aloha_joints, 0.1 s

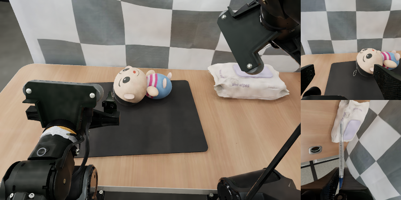R joints 15 56 -53 -43 66 -81, 236 -231 270, 60 -49 -63, 80 37 47, 7. L joints 1 -1 0 -2 18 7, 177 160 153, 98 3 -21, 1 -100 -6, 100. Camera -156 11 467, 72 2 -69, 4 -100 1
[0.012, -0.009, -0.003, -0.038, 0.312, 0.121, 1.00, 0.264, 0.969, -0.922, -0.753, 1.158, -1.406, 0.07]

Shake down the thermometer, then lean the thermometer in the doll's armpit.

[0.012, -0.009, -0.003, -0.038, 0.312, 0.121, 1.00, 0.264, 0.959, -0.921, -0.758, 1.163, -1.417, 0.00]
